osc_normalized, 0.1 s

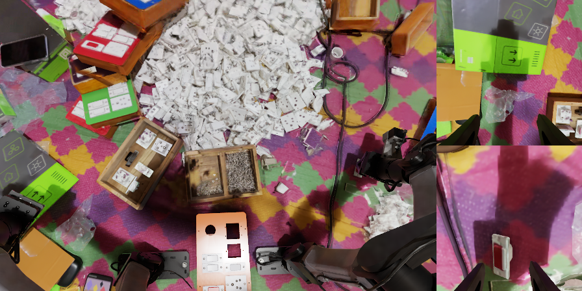R 249 -446 49, 22 -9 -97, -40 -92 -1, 50. L 150 448 202, 21 36 -91, 86 -51 0, 65. Camera 149 7 769, 25 -1 -97, -4 -100 0

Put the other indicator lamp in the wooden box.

[0.005, 0.000, -0.019, 0.005, 0.001, 0.001, -0.10, 0.000, 0.000, 0.000, 0.000, 0.000, 0.000, -0.40]
